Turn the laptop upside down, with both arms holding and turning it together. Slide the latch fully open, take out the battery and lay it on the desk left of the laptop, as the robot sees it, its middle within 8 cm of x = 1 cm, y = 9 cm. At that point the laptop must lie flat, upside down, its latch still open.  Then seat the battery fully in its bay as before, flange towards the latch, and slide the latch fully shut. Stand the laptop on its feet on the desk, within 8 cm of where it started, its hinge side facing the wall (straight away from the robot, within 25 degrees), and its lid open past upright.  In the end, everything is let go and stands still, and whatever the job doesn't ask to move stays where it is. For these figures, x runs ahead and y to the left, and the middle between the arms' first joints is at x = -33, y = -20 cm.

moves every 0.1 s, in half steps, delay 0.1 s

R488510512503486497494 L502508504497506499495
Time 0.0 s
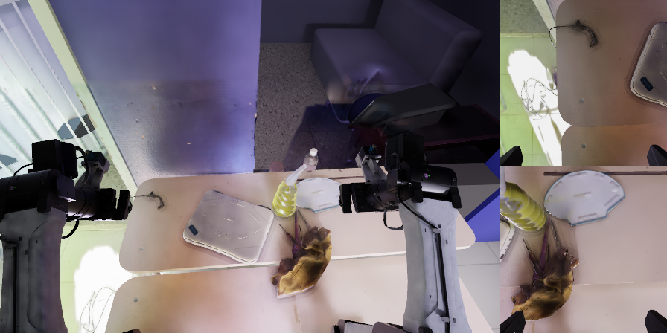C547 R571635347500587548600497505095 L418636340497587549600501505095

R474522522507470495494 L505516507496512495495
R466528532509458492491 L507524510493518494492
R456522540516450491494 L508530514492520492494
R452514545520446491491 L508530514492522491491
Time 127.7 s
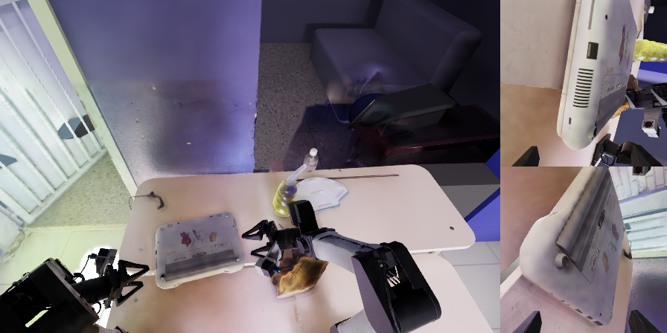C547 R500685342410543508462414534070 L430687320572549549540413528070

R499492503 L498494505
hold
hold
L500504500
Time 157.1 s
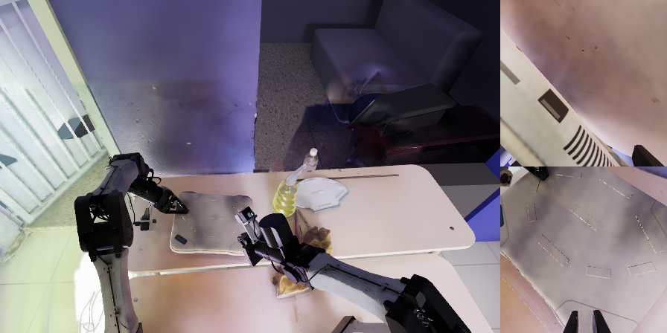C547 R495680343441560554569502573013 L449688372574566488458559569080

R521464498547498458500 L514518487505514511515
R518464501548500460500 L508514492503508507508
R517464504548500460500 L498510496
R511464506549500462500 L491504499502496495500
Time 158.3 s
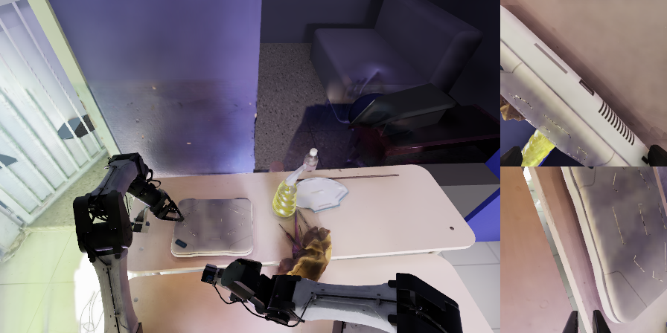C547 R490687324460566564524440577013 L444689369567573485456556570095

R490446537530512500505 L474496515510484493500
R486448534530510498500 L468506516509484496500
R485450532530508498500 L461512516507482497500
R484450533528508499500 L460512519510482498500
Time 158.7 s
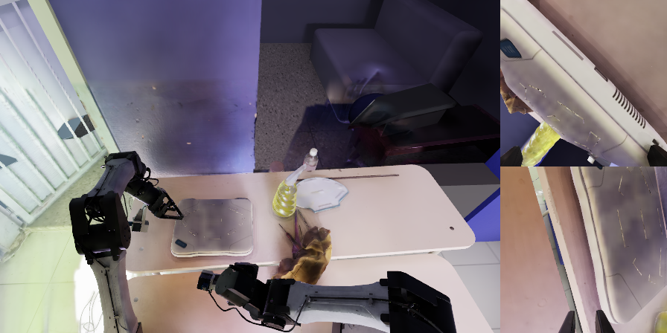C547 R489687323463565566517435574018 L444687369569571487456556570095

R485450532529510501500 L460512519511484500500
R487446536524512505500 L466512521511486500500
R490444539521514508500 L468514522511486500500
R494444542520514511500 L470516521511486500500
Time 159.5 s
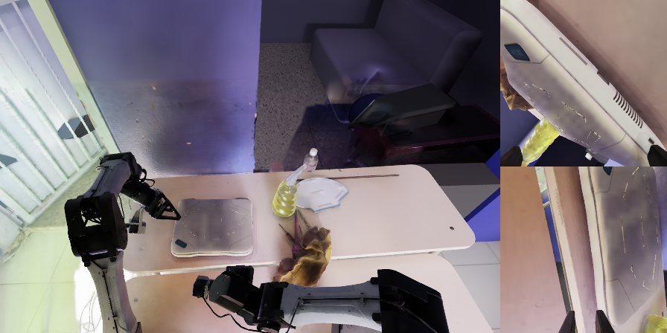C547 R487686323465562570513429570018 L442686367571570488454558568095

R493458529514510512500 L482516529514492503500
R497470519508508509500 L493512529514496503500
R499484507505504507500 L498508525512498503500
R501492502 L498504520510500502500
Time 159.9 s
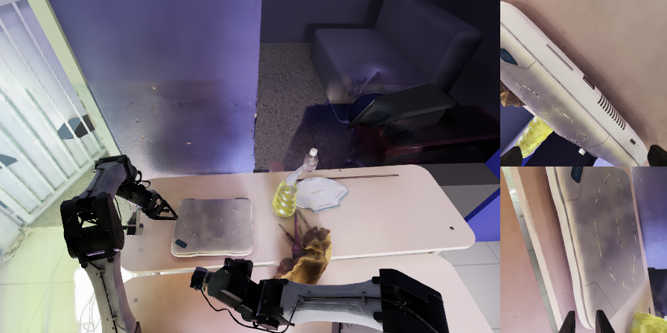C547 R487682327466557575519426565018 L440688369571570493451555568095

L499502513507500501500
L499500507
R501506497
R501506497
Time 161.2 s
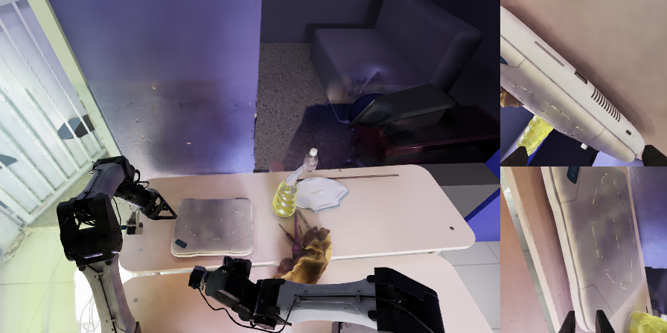C547 R485684328469557576516424563018 L438685368571571499453548574076

R466526508518498466500 L474476465546514500463
R467522510521498467500 L477484466548516499476
R467524510520498465500 L485496480568546506460
R472526510522498465500 L491504495590574512461
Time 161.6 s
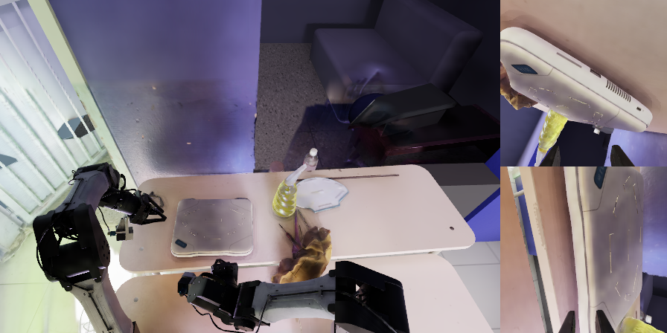C547 R479689329476556580503418558018 L435680361571570510458531586027

R474524511519500468500 L496508506607598517474
R481524510517500469500 L499514503617610520500
R488518512512500477500 L500514500620614521500
R497518512510500483500 L498514501622618522500
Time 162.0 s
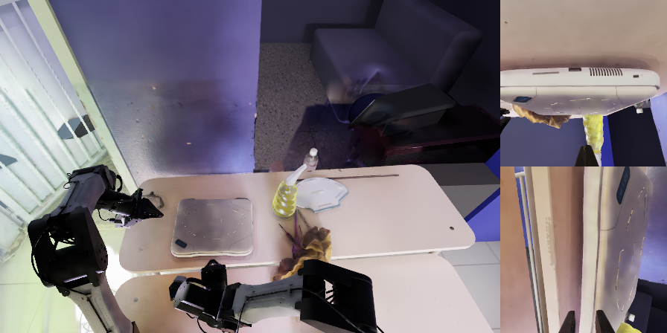C547 R475693330482553583493415552018 L435679362571570512503479598000

R503518512507498486500 L498514501625618523500
R502518514505500491500 L498512501625618523500
R502522514505500491500 L498514501625620523500
R507528517502500490500 L498514501625620523500
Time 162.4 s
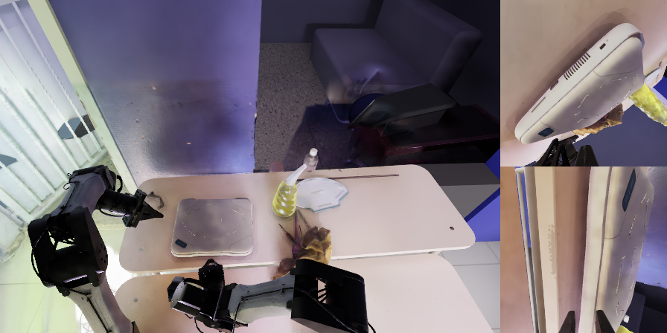C547 R474694331482551584492414551018 L435679362570570513553436556000

R507526512502500490500 L498514501628620524500
R509522507502500490500 L496514502628620524500
R509520501502498490500 L496514502628620524500
R509520501500498489500 L496512502628620524500
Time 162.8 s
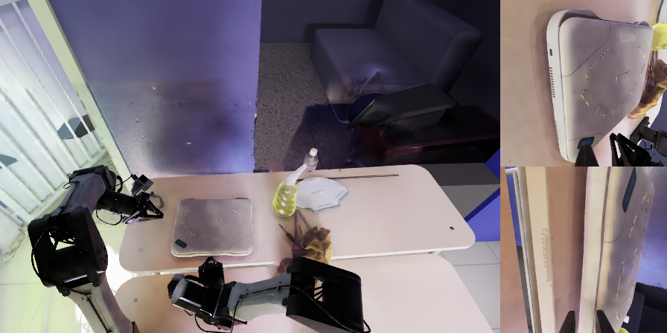C547 R473695333482550585492414550018 L435679361571569514570432478000

R511522500500500489500 L496512502628620524500
R509520501500500489500 L496512502628620524500
R509518501501500491500 L497524482608586508500
R509512501501500493500 L497536462586552492500
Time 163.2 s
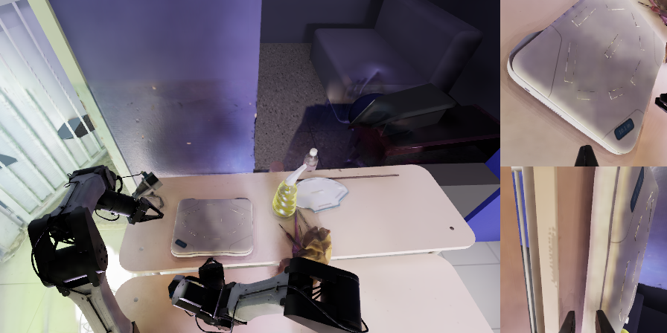C547 R474697333483551584490414550018 L435680360572568515545470416000

R506504499 L497540451564526477500
R504500500 L496530465557512476500
L500518480552508478500
L503508492541506485500
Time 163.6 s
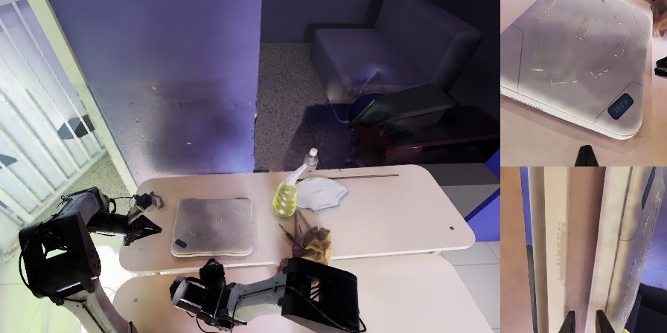C547 R474697333484551585489414550018 L435686351581555521535483408000

L502504495533504486500
L501504493524500485500
L501508487520498485500
L502512484515498485500
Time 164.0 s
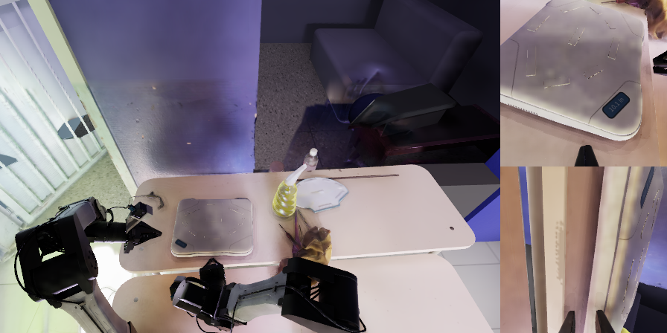C547 R475697333484551585489414549018 L435687349584547526534491406000

L501512487513498486500
L501514487512498486500
L502516484509498485500
L504516485505498487500
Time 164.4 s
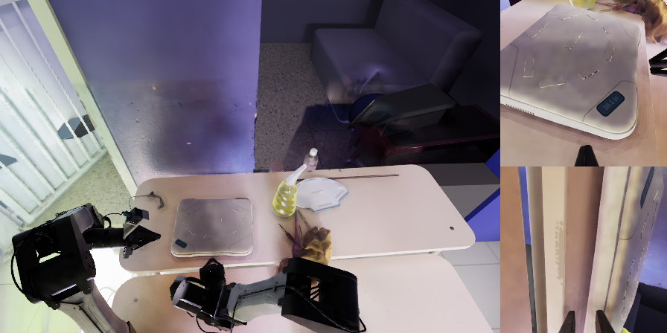C547 R475697333484551585489414549018 L434687347586542530535496406000

L504516490502498488500
L505516491500498489500
L504516494498498490500
L504516494496498491500
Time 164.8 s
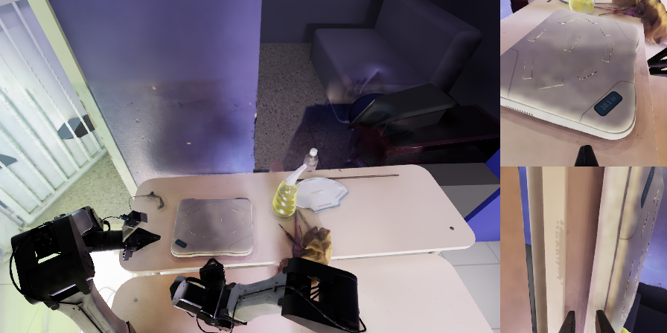C547 R475697333484551585488414549018 L434687347586540531535498406000

L504516494496498491500
L504514494497500493500
L502508495
hold
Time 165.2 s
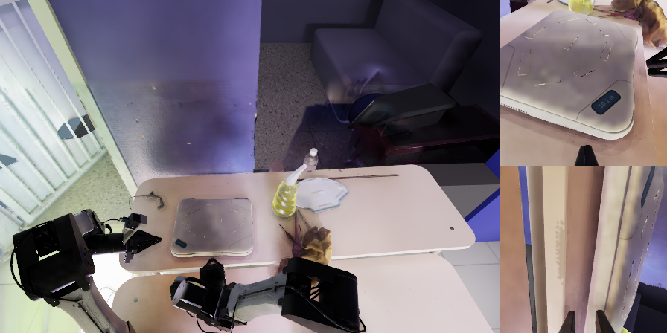C547 R475697333484551585488414549018 L435689346588537531535495406000

hold
hold
hold
R499504507500500500506
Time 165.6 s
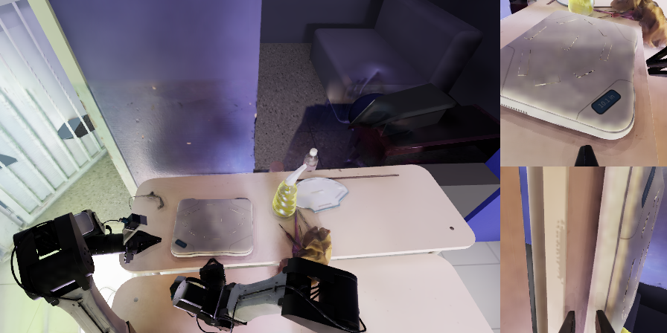C547 R475697333484551585488414549018 L435689346588537531535496406000

R499506513500500500506
R498508516
R496504515
R495506513
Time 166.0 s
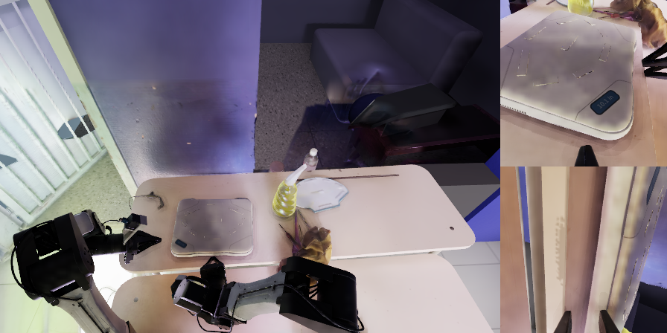C547 R475698335486550585488414549023 L435689346588536531535495406000

R494508511
R494510511
R495512513
R493512509
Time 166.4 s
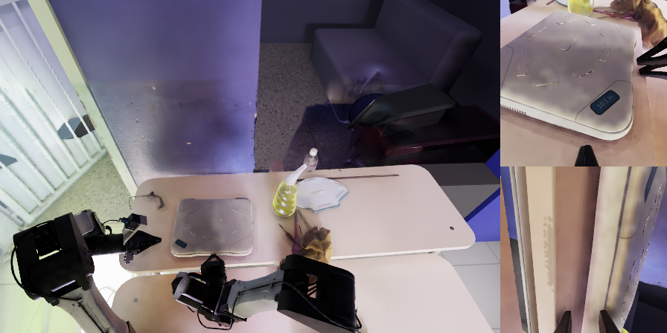C547 R475698336486549586489413548023 L435689346588536531535495406000

R494512507
R494512507
R494512507494496502500
R494512507494496502500
R494512507494498502500
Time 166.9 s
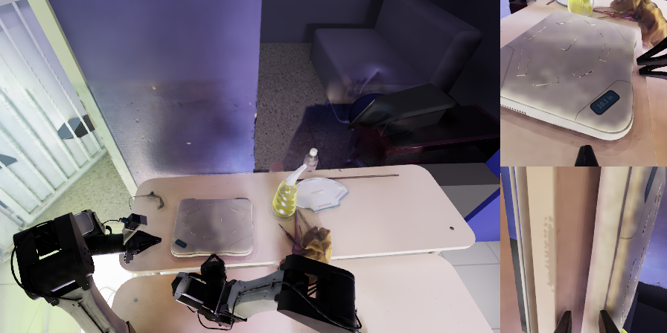C547 R475698336486549586488413548023 L435689346588536531535495406000

R494512507494498502500
R494512507494498502500
R494512507494496502500
R494512507494496502500
R494512507494496502500
R494512507494498502500
R494512507494498502500
R494512516494498502500
R492512523494498502500
R494512527494498502500
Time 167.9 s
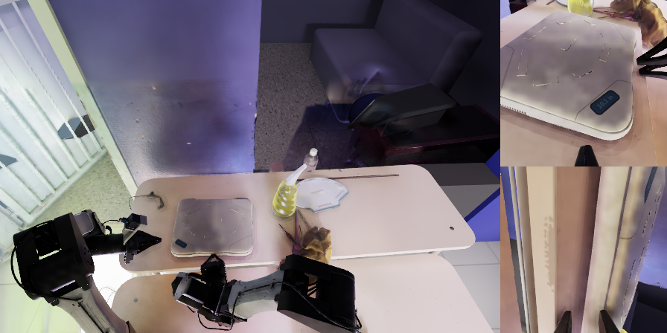C547 R475698336485549586488413548023 L435689346588536531535495406000

R493514529494498502500
R493514529494498502500
R495514528
R497512523
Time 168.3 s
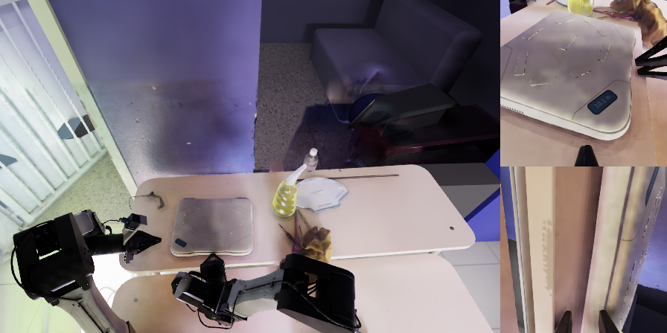C547 R474698337484549585487413548023 L435689346588536531535495406000

R498508520
R501506517496502502509
R501504517496502502509
R501502513494500501514
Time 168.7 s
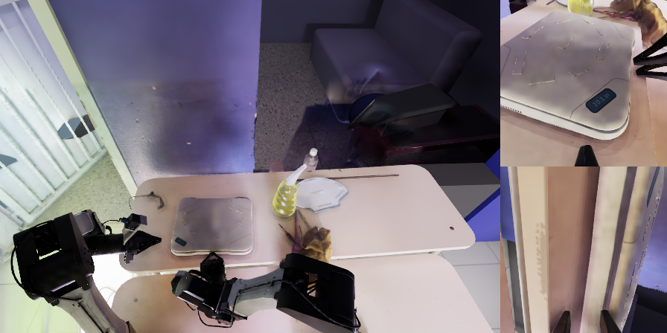C547 R474697338484548586488412547029 L435689346588536531535495406000

R502504510493500499509
R504502509493500499515
R505502507493498499511
R506500504490498498519
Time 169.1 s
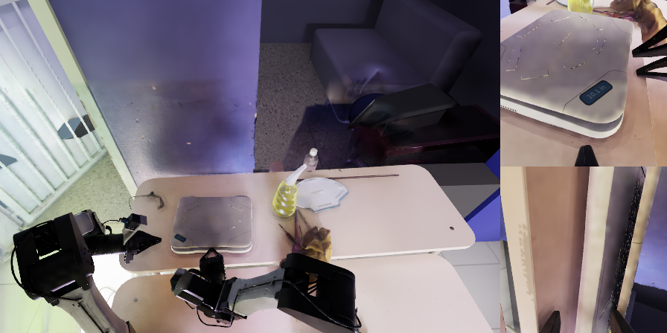C547 R474695338485547587490412546045 L435689346588536531535495406000

R507500501490498496514
R506498499490498496522
R508498499490498496515
R508498499489496494521
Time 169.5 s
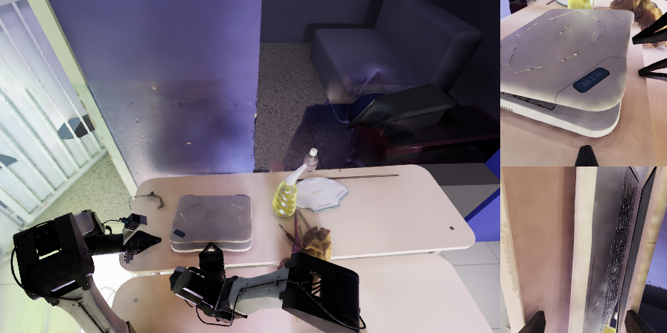C547 R474692339485546587491411545071 L435689346588536531535495406000

R509500496489496494514
R507504497489496494509
R507510497491496493500
R507512497491496493500
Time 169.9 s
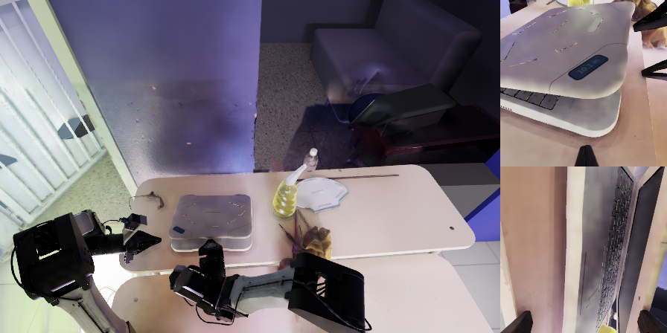C547 R474691338484547587491412546083 L435689346588536531535495406000

R507512497491496493500
R506512498491496493500
R506512498491496493500
R506510498491498495500
R506510498494498496500
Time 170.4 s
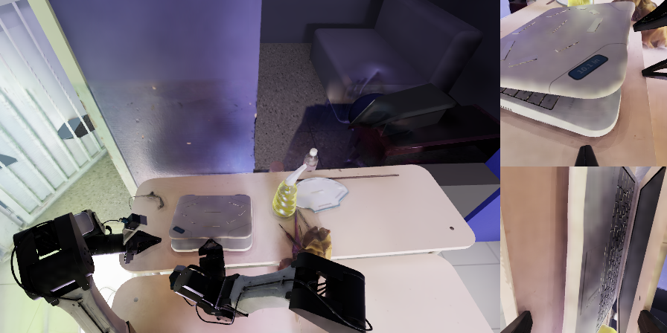C547 R474691338484548586490412547084 L435689346588537531535495406000

R506510499
R504508500
R504508500
R504508500
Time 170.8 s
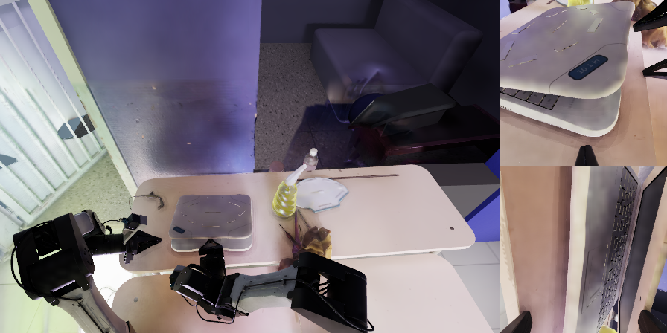C547 R474691338484549585489413548084 L435689346588537530535495406000

R504508500
R504508500
R504508500
R504508500
R504508500
R504508500
R506498478 L524502505505502502500
R507488456 L548504510510504504500
R530470448 L564500512513504505500
R546452450 L570484520515502504500
R534440468505502507500 L542476528516496502500
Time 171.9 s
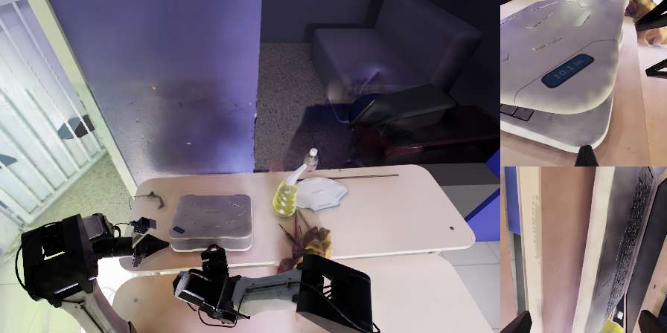C547 R482692332488556582481417553085 L445692344588539527531495405000

R530418483509504516500 L524464531513494499500
R532416484510502518500 L513456531512492497500
R528426484512502517500 L511456526512494497500
R511440489512502517500 L510444524512496497500
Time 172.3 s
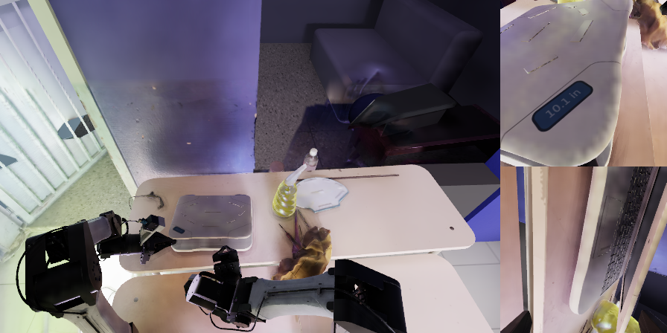C547 R489685330488556582482418554085 L446689346587540530534497406000

R489456494512502517500 L509436522509496496500
R481466497511502515500 L508422529509496496500
R479466496512500517500 L509402537513494495500
R475464498512500519500 L510384550517494495500
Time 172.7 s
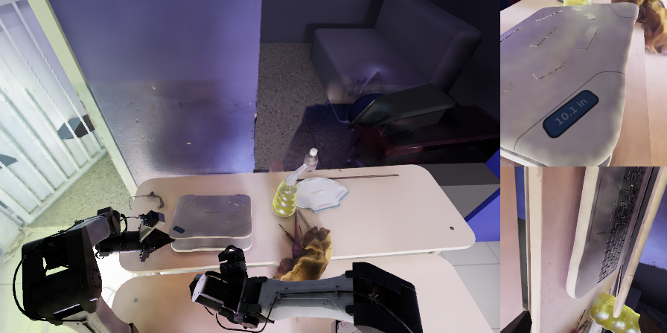C547 R491684330489557582481418554085 L446686347585543531537493407000

R475464498512500519500 L512376558521494493500
R477464501512502519500 L512372569521494493500
R483468505512504517500 L515370576522494491500
R487474505508504514500 L516374584522492491500
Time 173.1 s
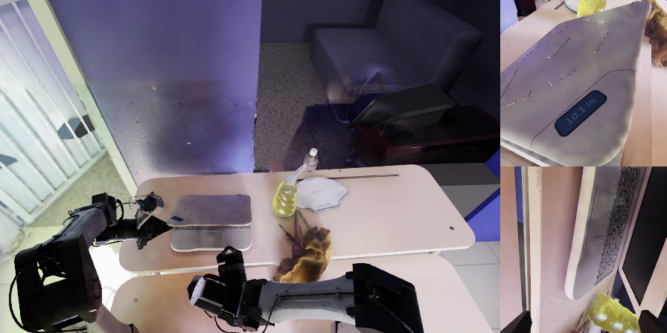C547 R489682329486554583484416552085 L445676354583544535542492410000

R491482504506502508500 L518376588523494492500
R494488502502500506500 L519396570525498493500
R496494502 L520400576526498495500
L518408584524498494500
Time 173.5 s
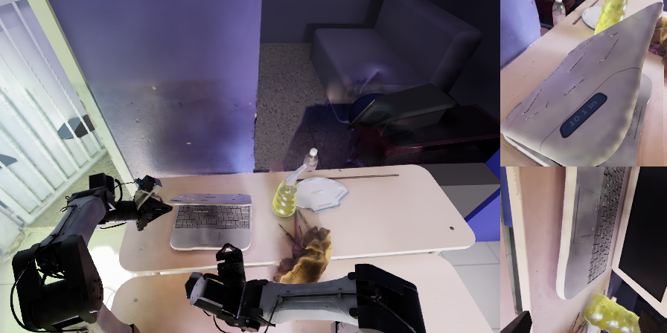C547 R488680329485551585489414549085 L445666362581544540548491413000

L516418574524500494500
L515422587526500495500
L516430593524498496500
L514436583525498498500
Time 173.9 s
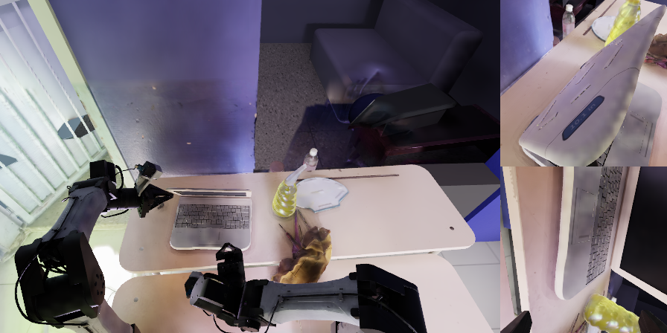C547 R488680329485550585489414549085 L445660373580542543551490414000

L511442591526498500500
L510450596522496501500
L509454587523496503500
L506462586523496503500
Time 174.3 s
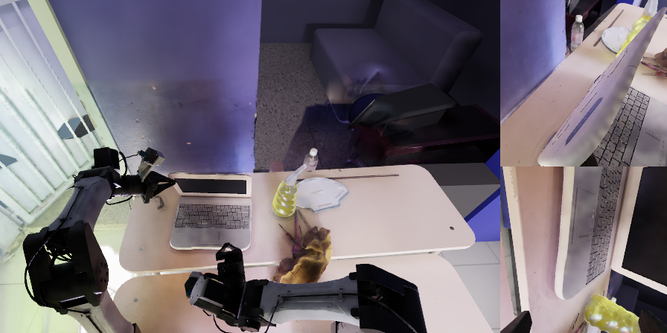C547 R488680329485550585489414549085 L446657382580540545552491415000

L506470580521496504500
L503470584521496504500
L502472571522496506500
L501474563521496508500
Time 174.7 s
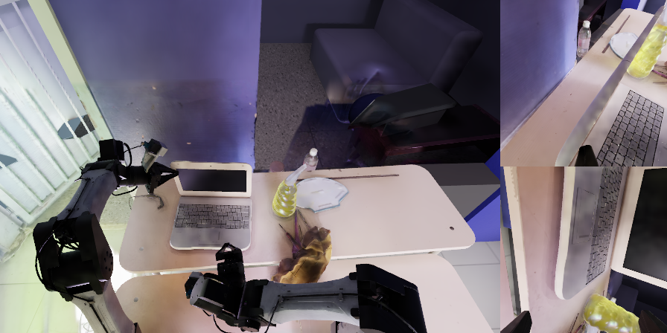C547 R488680329484551585488414549085 L446657389580539546553490416000

L499476559521496508500
L499476559521496508500
L498478555521496508500
L499480553521496508500
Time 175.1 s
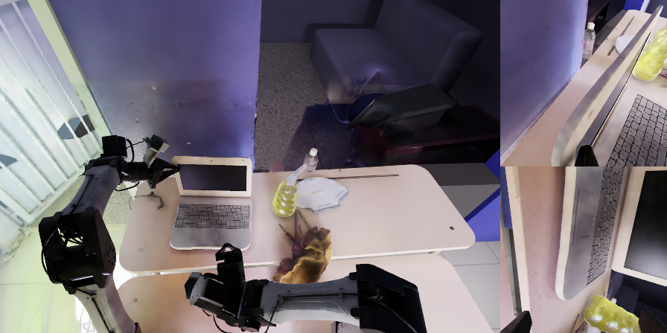C547 R488680329484551585488414550085 L447657393579539547554490416000

L499480553521498508500
L499480553521498508500
L498480551520496507500
L498480542518496507500
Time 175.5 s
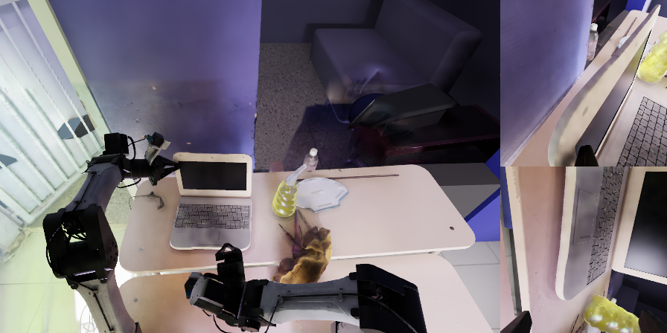C547 R488680329484551585488414550085 L447657396579539547554491416000

L498480536518496507500
L497478534518498507500
L497478534518498507500
L497478534519498509500
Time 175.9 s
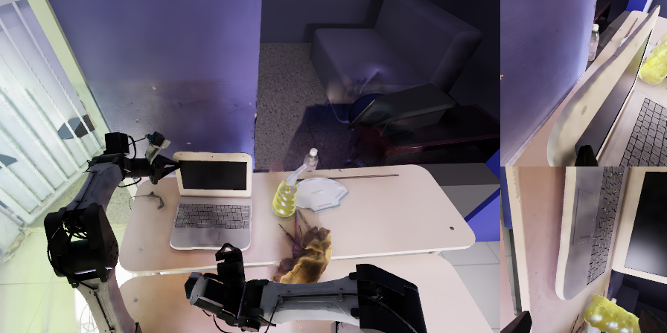C547 R488680329484551585488414550085 L447657397579539547554490417000

L500478530518498507500
L498478527518498507500
L498480520518498506500
L498482516514500503500
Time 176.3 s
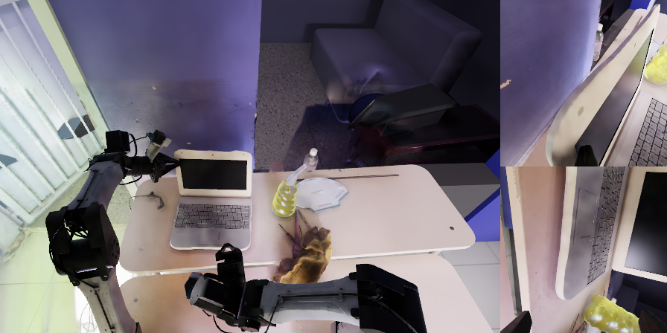C547 R488680329484551585488414550085 L446657399578539550555496417000

L499488509509500501500
L502492504
L502496499
hold
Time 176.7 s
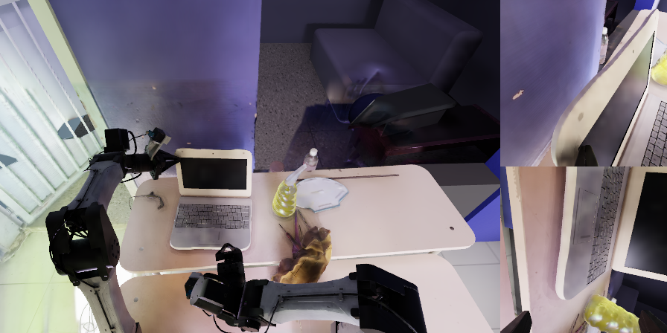C547 R488680329484551585488414550085 L446655401577537552556500417000

L503500497
L502500495
L502500495
L502500495
L503500497
L503500497
L503500497
L503500497
L487496471
L472490445499504498500
L470490435
L457478420500506500500
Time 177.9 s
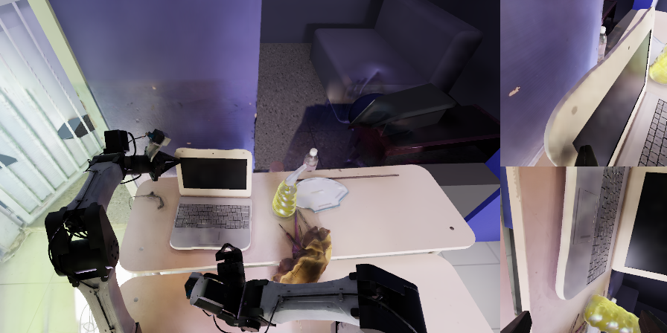C547 R488680329484551585488414550085 L443656397577538551555499417000

L453472411502508499500
L462476416500510500500
L462480412499510498500
L466484415497512497500
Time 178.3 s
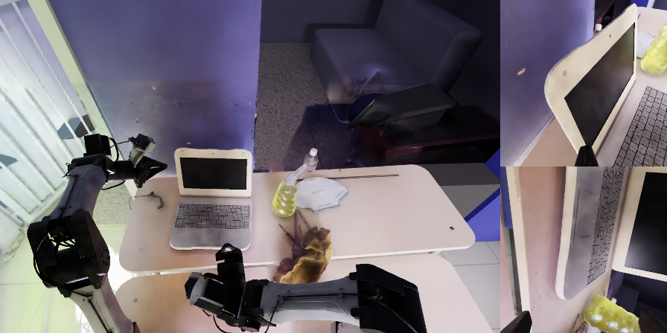C547 R488680329484551585488414550085 L436653389578538550554501416000

L467480416498510496500
L479474435501510497500
L486474443500508496500
L492474447500508496500
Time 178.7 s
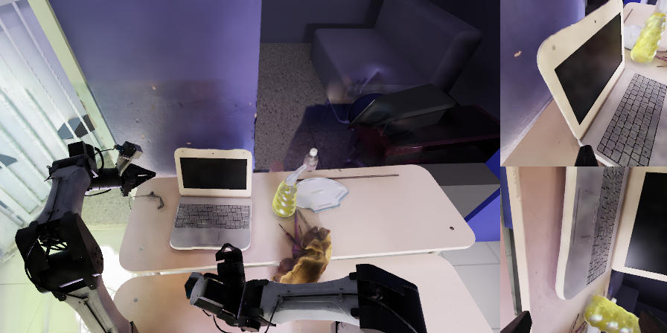C547 R488680329484551585488414550085 L430652381579539548551501414000

L488476451499506494500
L487478453499506494500
L489480459499506494500
L493486464497504493500
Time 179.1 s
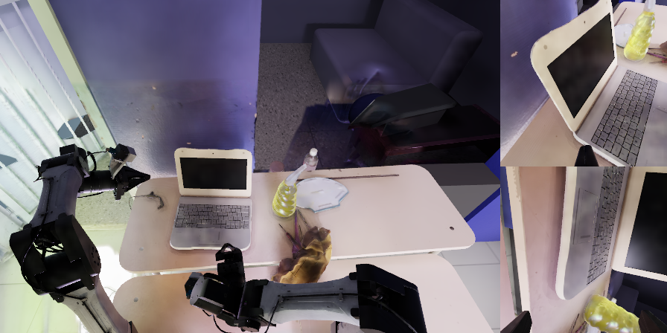C547 R488680329484551585488414550085 L427650377579539547550504413000

L494492466494504492500
L493496468494502492500
L491494469494502492500
L494496476494502492500
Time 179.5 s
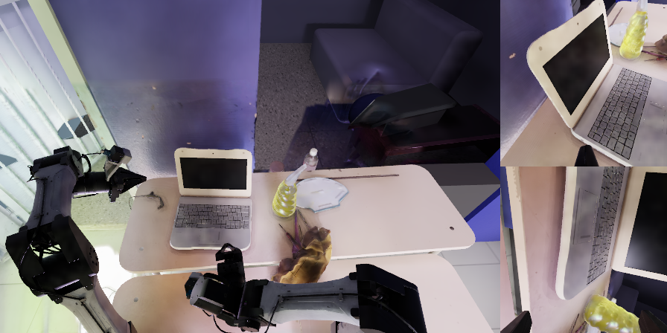C547 R488680329484551585488414550085 L426649374580539546548504413000

L498496481494502492500
L500498485492502491500
L501500487492500491500
L501500487492500491500
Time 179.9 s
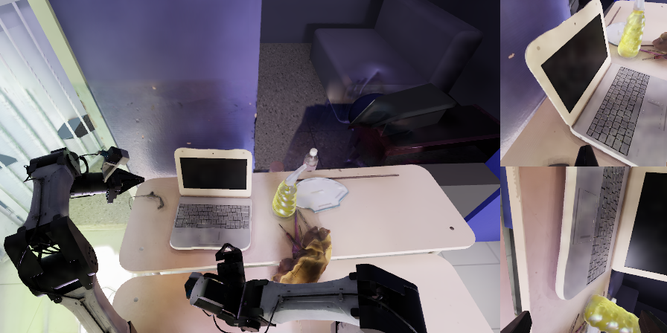C547 R488680329484551585488414550085 L426648373580539545547505412000

L501500487492498491500
L502500488492498491500
L501502491495500493500
L502504495496500495500
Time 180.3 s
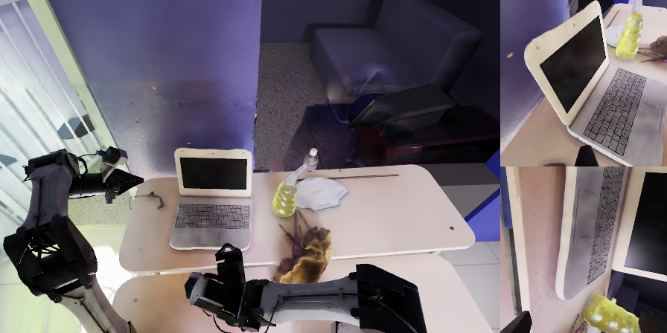C547 R488680329484551585488414550085 L426648372581538545548502412000

L501504497
L502504499
hold
L500504500
